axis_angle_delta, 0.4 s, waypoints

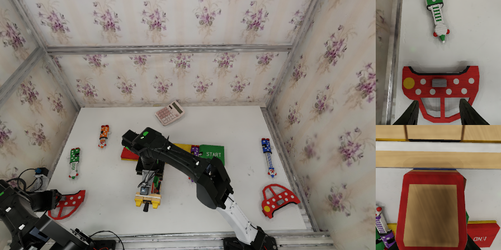R 248 70 122, 1 3 -100, 12 99 3, 52. L 168 455 100, 50 3 -87, 4 -100 -1, 52. Camera -126 -59 878, 65 -2 -76, -2 -100 1

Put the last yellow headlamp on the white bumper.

right position: -0.7 -1.2 -1.1; rotation: -0.86 0.50 0.06 2.5; gripper: 1.1
left position: 0.0 0.0 0.0; gripper: 5.2
